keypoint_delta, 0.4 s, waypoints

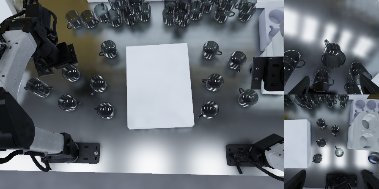R 262 545 198, -1 88 47, 100 1 1, 94. L -315 750 298, 2 100 0, 94 -2 33, 83. Camera 851, -7 96 25, 100 7 0

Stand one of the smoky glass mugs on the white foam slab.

L500521503490501501499497500
